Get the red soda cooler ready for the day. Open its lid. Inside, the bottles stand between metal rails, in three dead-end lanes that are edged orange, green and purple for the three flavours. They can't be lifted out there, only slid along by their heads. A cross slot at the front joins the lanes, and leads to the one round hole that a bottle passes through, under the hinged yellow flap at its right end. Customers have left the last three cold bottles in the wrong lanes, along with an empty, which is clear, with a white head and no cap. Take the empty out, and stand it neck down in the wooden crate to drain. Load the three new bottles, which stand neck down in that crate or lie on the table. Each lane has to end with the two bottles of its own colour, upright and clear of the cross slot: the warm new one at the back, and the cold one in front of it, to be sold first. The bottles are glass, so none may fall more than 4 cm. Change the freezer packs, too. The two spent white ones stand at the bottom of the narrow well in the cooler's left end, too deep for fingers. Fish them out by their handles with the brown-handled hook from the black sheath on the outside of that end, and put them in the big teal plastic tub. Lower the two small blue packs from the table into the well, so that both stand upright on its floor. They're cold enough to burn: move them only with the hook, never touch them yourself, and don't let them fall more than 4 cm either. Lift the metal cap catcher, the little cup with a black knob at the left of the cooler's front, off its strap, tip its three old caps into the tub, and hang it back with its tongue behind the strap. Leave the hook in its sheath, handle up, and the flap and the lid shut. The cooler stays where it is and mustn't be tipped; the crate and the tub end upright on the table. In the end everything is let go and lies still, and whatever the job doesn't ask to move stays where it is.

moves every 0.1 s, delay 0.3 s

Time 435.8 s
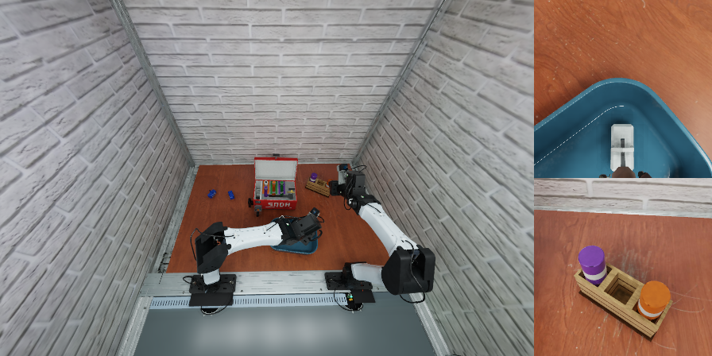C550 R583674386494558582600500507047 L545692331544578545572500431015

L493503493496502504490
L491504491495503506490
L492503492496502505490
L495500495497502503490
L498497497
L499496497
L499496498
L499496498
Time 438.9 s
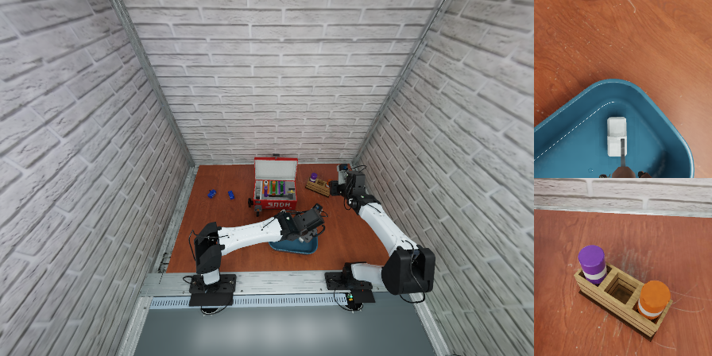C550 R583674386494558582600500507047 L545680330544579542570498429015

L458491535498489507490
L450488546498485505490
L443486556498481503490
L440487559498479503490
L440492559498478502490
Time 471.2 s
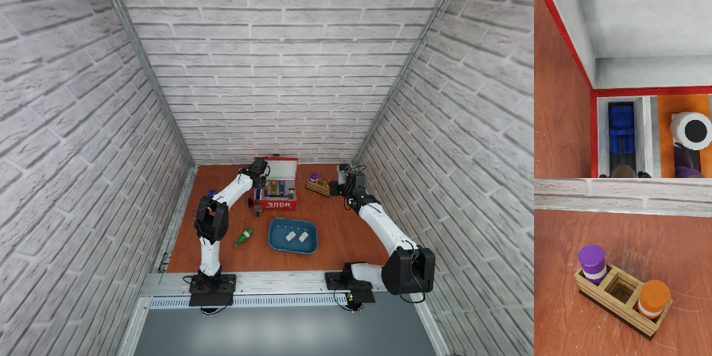C550 R583674386494558581600500507047 L485694398502585552600500496015

L500496500
L500496500
L500496500
L500496500
L500486500
L501475500
L501459494
L501450487
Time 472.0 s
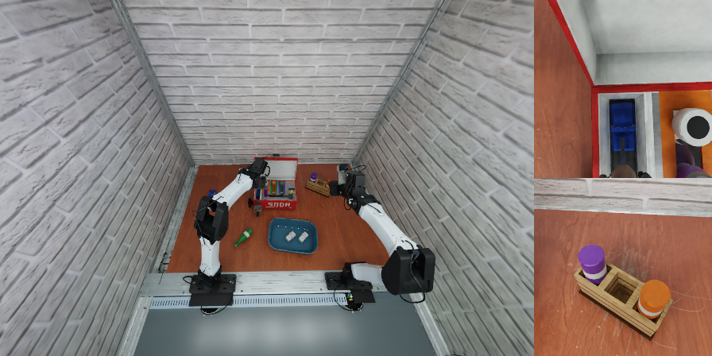C550 R583674386494558581600500507047 L485694398502586551600501496015

L497448479
L496443473
L492448475501500500490
L486457479502501500490
L470472486503504501490
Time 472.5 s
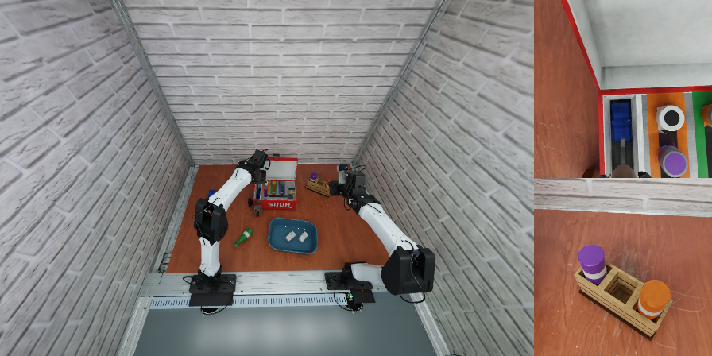C550 R583674386494558581600500507047 L486679396502585552600500495015

L459480492505509501490
L438489499504512501490
L427494505504514500490
L425499510505516500490
L428504511504517500490
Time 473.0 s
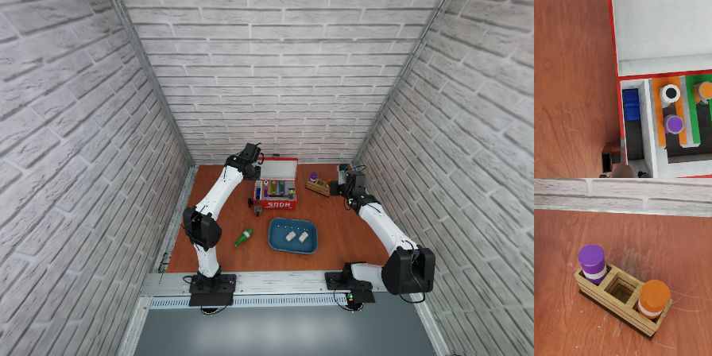C550 R583674386494558581600500507047 L477666390505584554600500490015

L432510510504519500490
L434511510504519499490
L434518510504520499490
L435526510502520499490
L445532512502521500490
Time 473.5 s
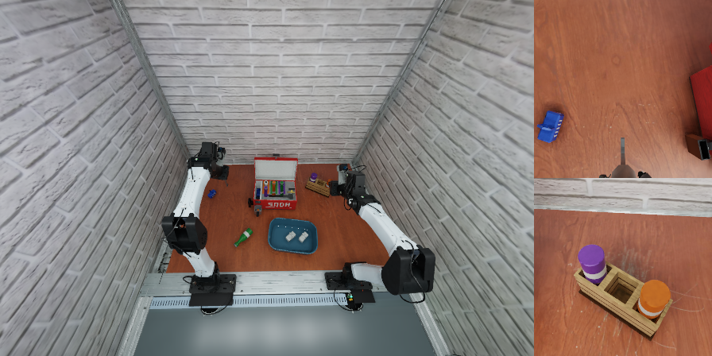C550 R583674386494558581600500507047 L441666392509584554598501482015

L453530511502522500490
L472527508503521499490
L484525506503519498490
L497525504503515498490
L503525504503511498490
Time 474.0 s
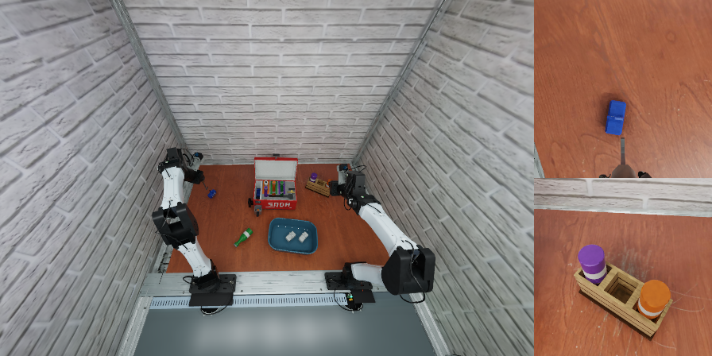C550 R583674386494558581600500507047 L411676393517584551594501467015

L505519504502507497490
L505515503501504497490
L503509504501502497490
L503509503501502497490
L503509503500501497490
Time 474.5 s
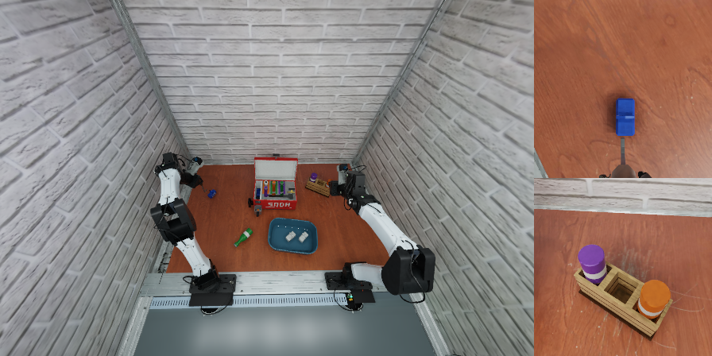C550 R583674386494558581600500507047 L409683394524583550589502454015

L503510502500501497490
L502509501500501497490
L502508501
L501505501
hold
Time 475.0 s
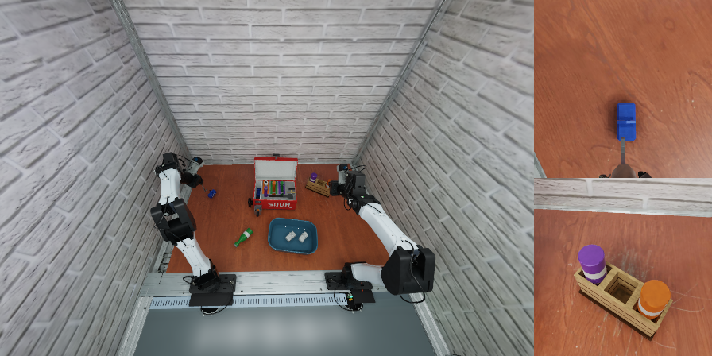C550 R583674386494558581600500507047 L409683394525582551588502453015

hold
hold
hold
hold
L501509500
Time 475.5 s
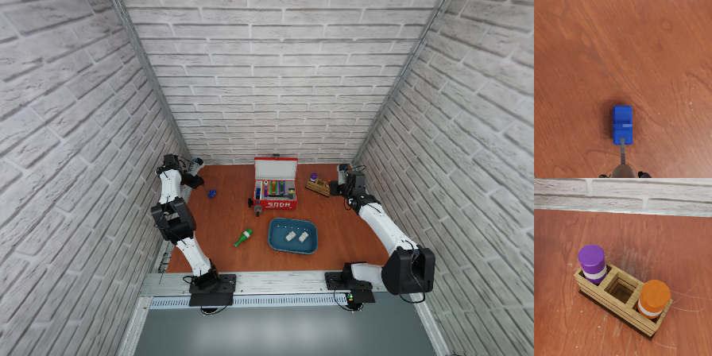C550 R583674386494558581600500507047 L409685395527582551588501453015

L503518502
L504522503
L504519506
L502515509
L502515510
L503511508
L503506506
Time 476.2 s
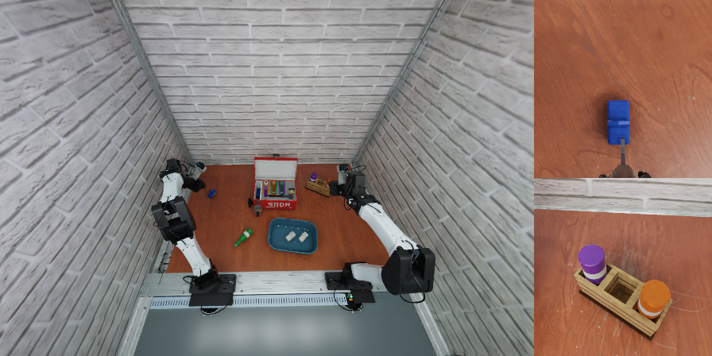C550 R583674386494558581600500507047 L410693394527583549588499453015

L502502505
L502500504
L502501503
L502501502
L502501502
